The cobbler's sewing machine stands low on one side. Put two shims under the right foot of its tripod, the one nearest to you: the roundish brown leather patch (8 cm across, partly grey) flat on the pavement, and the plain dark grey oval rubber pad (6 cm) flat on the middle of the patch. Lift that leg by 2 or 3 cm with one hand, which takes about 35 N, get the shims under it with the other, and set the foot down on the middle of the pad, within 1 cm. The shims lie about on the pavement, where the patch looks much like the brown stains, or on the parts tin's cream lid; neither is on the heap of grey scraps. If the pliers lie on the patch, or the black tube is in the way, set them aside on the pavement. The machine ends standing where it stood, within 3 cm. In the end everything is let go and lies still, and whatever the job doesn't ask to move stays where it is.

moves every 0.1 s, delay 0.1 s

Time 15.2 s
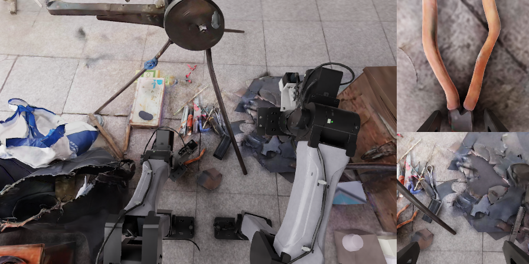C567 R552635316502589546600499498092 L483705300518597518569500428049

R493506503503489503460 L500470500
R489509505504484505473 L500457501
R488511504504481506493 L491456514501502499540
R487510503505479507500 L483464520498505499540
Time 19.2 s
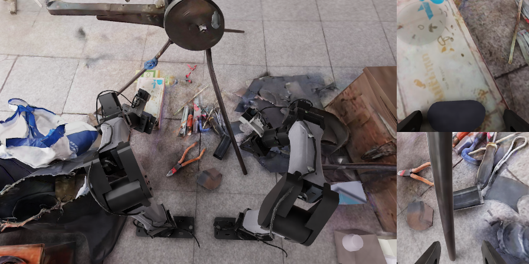C567 R539678315442580516560528574046 L450692350527577558591500458092

R491495494498500505500 L502510497497499498500
R492495494498500505500 L502510496496499498500
R492495494498500505500 L502510496496499498500
R492495494498500505500 L502510496496499498500
R492495494498500505500 L502510496496499498500
R492496494498500504500 L502510496496499498500
R492496494497500504500 L502510496496499498500
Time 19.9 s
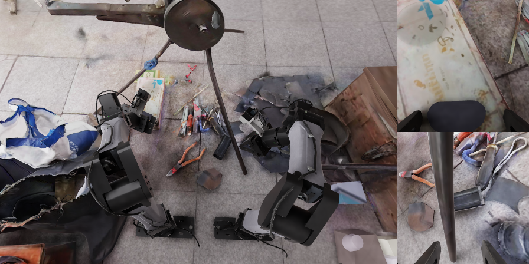C567 R538678315442580516560529574046 L450692351527577558591500457092

R493496494497500504500 L502509496496499498500
R493496494498500504500 L502509496496499498500
R493496494498500504500 L502509496496499498500
R493496494498501504500 L502510496496499498500
R493496494497501504500 L502509496496499498500
R493496494498500504500 L502509496496499498500
R493496494498500504500 L502509496496499498500
R493496494498500504500 L502509496496499498500
R493496494498500504500 L502510496496499498500
R493496494498500504500 L502509496496499498500
R493496494498501504500 L502510496496499498500
R489500494498501504500 L502509495496499498460
R484505493498500504500 L502509496496499498460
R480507494498500504500 L503509495496499498479
R480507496500501504500 L504509494495499498490
